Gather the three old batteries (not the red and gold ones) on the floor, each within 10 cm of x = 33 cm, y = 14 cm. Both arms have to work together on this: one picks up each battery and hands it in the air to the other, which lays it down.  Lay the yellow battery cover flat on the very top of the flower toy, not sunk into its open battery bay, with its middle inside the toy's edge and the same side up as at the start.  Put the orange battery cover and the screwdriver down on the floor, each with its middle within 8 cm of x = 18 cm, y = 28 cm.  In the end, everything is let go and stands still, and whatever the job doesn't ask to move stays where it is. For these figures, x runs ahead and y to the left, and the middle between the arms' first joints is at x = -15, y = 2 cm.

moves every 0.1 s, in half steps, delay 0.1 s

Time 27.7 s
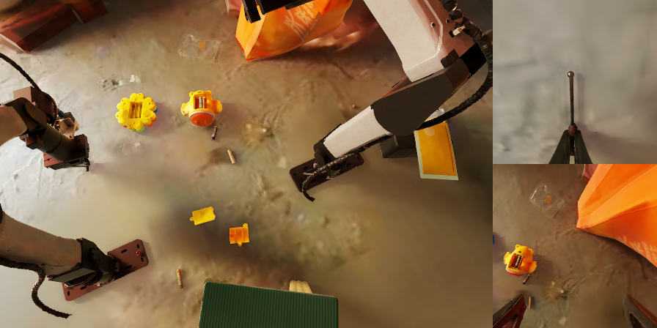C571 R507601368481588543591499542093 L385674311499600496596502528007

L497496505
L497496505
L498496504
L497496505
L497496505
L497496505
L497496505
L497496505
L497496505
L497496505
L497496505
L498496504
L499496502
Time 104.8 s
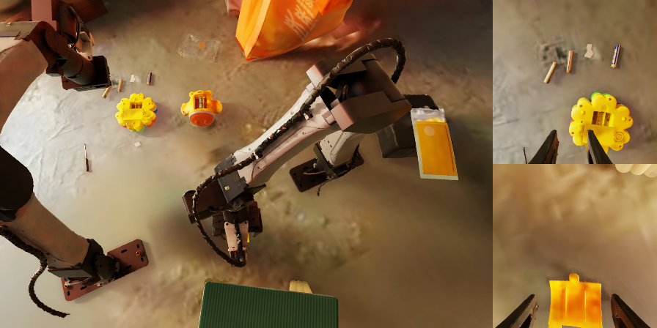C571 R494673262504591459400501492071 L403646356492594533599502516030

R500500500500500500460 L504506497
R500500500500500500474 L504504497
R501500498500500500483 L504504497
R501500498500500500483 L503504499
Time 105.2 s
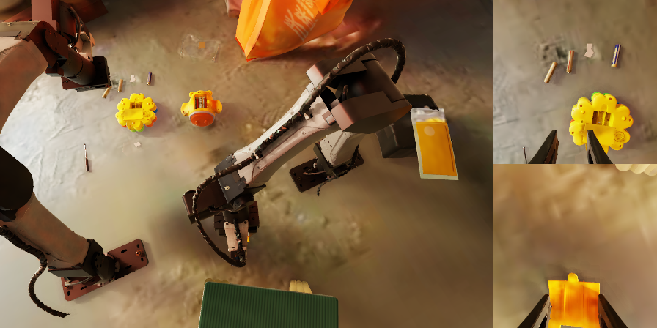C571 R494673262504591460400501493046 L403646356493594533599502516030

R501500498500500500483 L503504499
R495476502500502500490 L493504488
R491454505500504500490 L485504475500496500500
R455418525503528499490 L465500448498490499500
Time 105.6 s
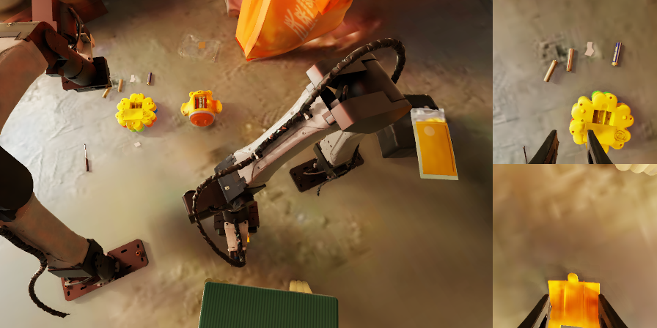C571 R494673262505591460400502493046 L403647355493595531599502516030

R417388542505550503490 L449486431502486501500
R380388568508576502490 L434472417502480501500
R370406584511590496490 L427470407500478500500
R371436595511600492490 L426474401495476497500
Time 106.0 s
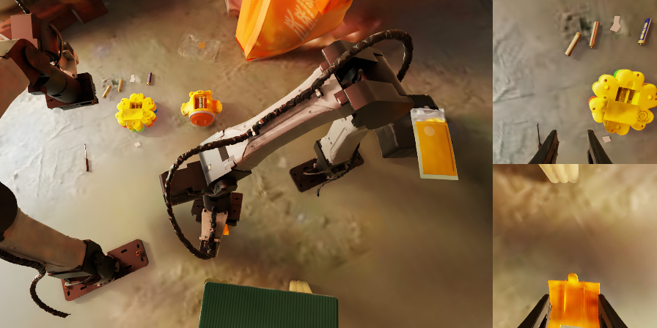C571 R477656269489592462403498524046 L393645340490595528596503527030

R370462599511604487490 L428482392487476496500
R364482601508604488490 L433484387483474494500
R355488601505606494490 L436486384481472493500
R351492601503604499490 L440486382482470491500
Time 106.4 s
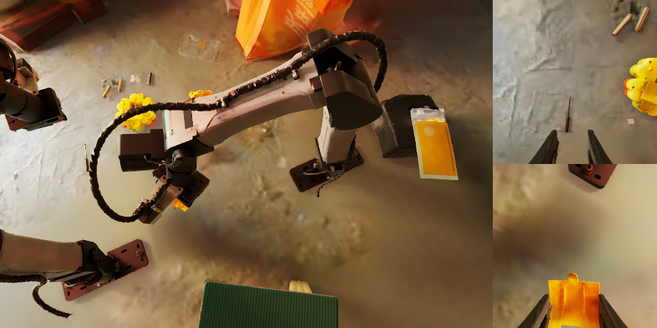C571 R457652282478594474423500564046 L381642326487597523592503540030

R348494602501602503490 L441488380485468490500
R345502603499598506490 L446492387486466491500
R345510603497594510490 L451494394488466492500
R353526602496586509490 L461496412492470494500
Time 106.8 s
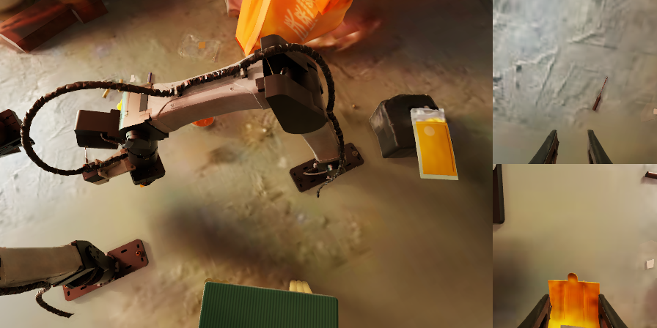C571 R432653296468594488462499593046 L369639308486598514581503558030

R355536601495580511490 L464498423495472493500
R372548589497564510490 L474500439495478496500
R392558581499548506490 L480500450497480496500
R426562560501532503490 L490502466499488497500
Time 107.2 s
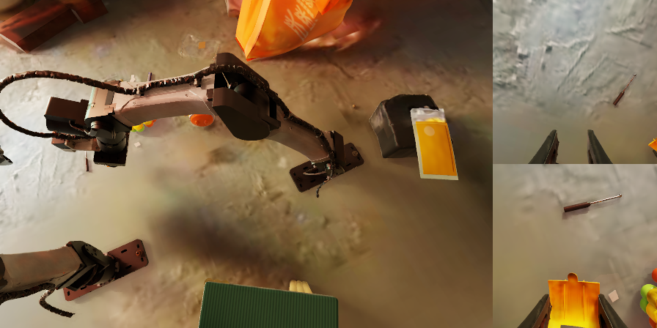C571 R407662311461592500501500600046 L361638295485598510570503571030

R449562542501520503490 L493502474499490497500
R475548528502512501490 L500502487
R480530519501506503490 L504502493
R477512515503504508490 L504504495
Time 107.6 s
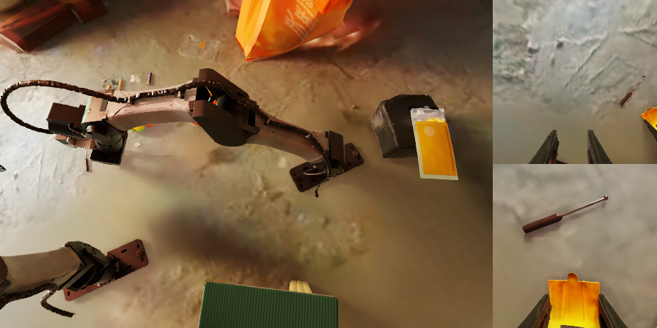C571 R404673315464593502508500600046 L360638292485598509567503574030

R475504515502502510490 L504504495
R477502515502502510490 L504504495
R482504514503502508490 L504502495
R485506513502502505490 L504502497
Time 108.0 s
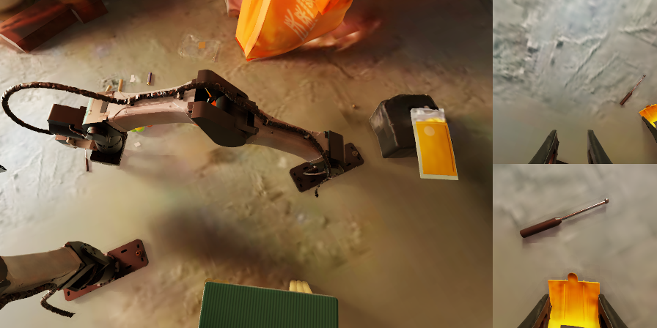C571 R402672315462593502508501600046 L360638292485599509567503574030

R489506514 L504502497
R489506513 L504502497
R489506513 L504502497
R489506514 L504500497
R489506514 L504500497
R489506514
R489506514
R489506513
R489504513
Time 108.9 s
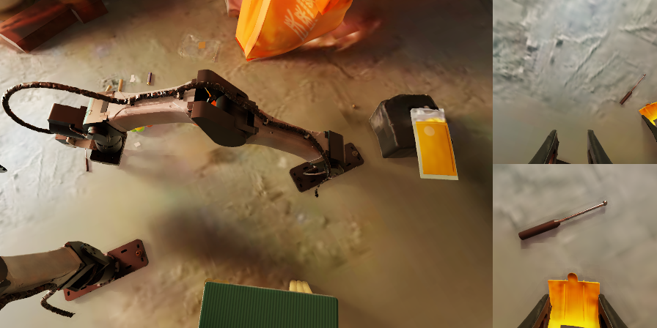C571 R402673316462592503508501600046 L360639292486599509567503574030

R489502508
R491502505
R492500503
R492500503
R492500503
R492502503
R492500503
R492500503
R492500503
R492500503
R492500503
R494500504
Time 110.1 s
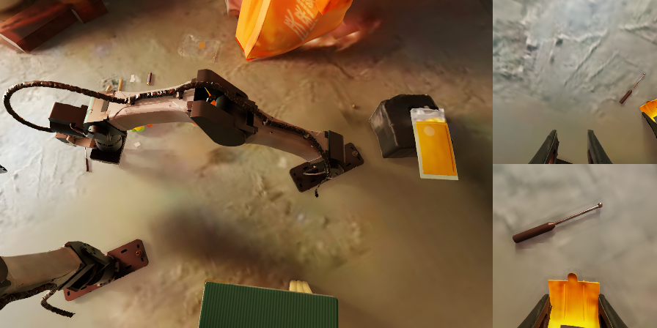C571 R401673316461592503509501600046 L361638291486599509567503574030

R496500503
hold
hold
R496500503502500501522
R496500503502500501522
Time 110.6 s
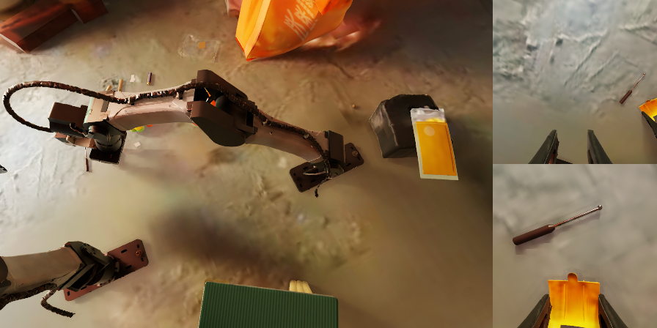C571 R401673316461592503509500600047 L361638291486599509567503574030

R497500501502500501518
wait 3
R502472501
R505448503
R538404509499502497500
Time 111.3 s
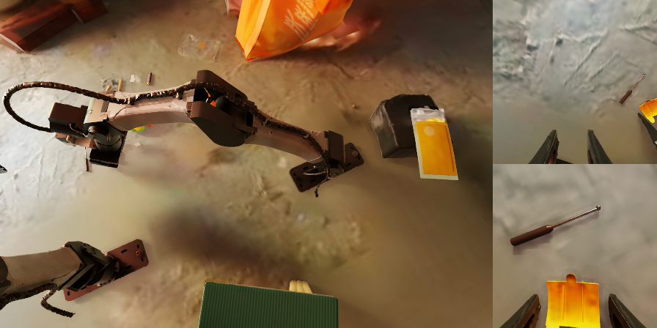C571 R401673317461592504509500600066 L361638291486599509567503574030

R570368516499504493500
R607358523500506491500
R625350527500508496500
R620378523499506497500
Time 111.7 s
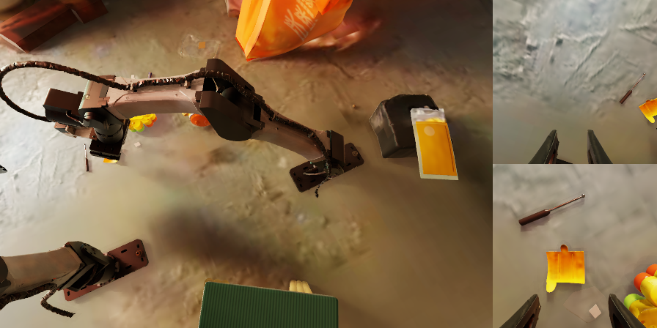C571 R412659320466594504512500599066 L361638291486599509567503574030

R604412519500506500500
R576454513
R559480507
R530480503
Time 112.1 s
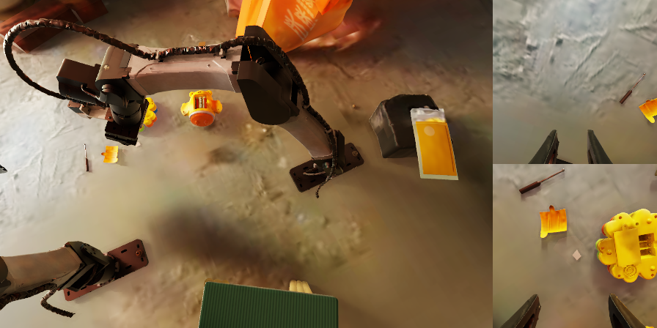C571 R424650323467594505515500599066 L361638291486599509567503574030

R515472501
R507464499500500509500
R507462499501500507500
R509464500501500507500
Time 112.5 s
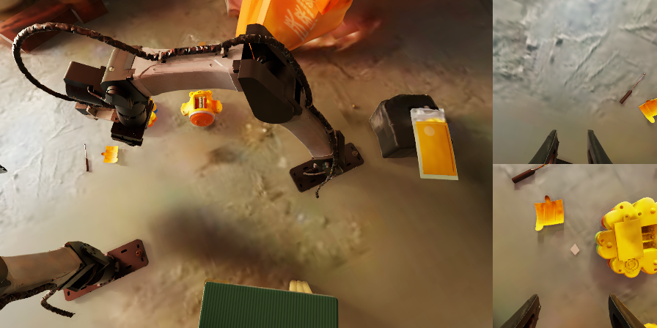C571 R426652323469595505515500599066 L361638291486599509567503574030

R509462500501500507500
R509462500501500507500
R509462500501500507500
R510462498501500507500
R509462500501500507500
R509466500501500507500
R507476499
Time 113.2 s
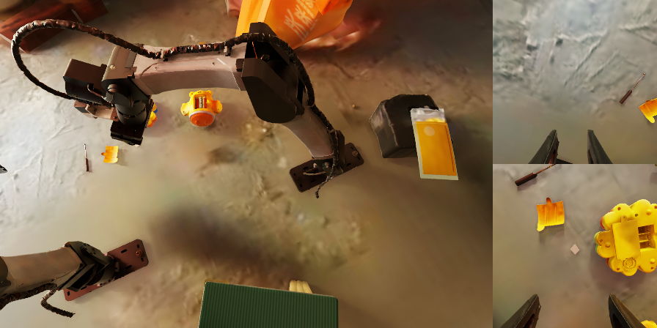C571 R426650323467594505515500599066 L361638291486599509567503574030

R507482499
R507482499
R507482499
R507482499
R507482499
R507482499
R507482499
